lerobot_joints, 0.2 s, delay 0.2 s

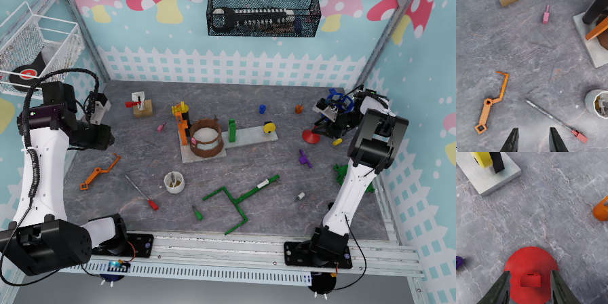R joints -21 131 103 -60 -45 -87, 459 -351 60, 28 65 -71, 92 -39 0, 36. L joints 16 62 70 -72 12 21, 238 337 229, 48 -7 -87, -14 -99 1, 27. Camera -198 -32 845, 56 2 -83, 5 -100 1
{"right_j1.pos": -20.7, "right_j2.pos": 130.8, "right_j3.pos": 103.4, "right_j4.pos": -60.3, "right_j5.pos": -45.0, "right_j6.pos": -86.9, "right_grip.pos": 39, "left_j1.pos": 16.3, "left_j2.pos": 61.6, "left_j3.pos": 70.4, "left_j4.pos": -71.6, "left_j5.pos": 12.0, "left_j6.pos": 21.2, "left_grip.pos": 29}

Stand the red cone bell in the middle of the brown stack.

{"right_j1.pos": -20.7, "right_j2.pos": 130.9, "right_j3.pos": 103.1, "right_j4.pos": -59.9, "right_j5.pos": -44.6, "right_j6.pos": -86.8, "right_grip.pos": 34, "left_j1.pos": 16.3, "left_j2.pos": 61.6, "left_j3.pos": 70.4, "left_j4.pos": -71.6, "left_j5.pos": 12.0, "left_j6.pos": 21.2, "left_grip.pos": 30}
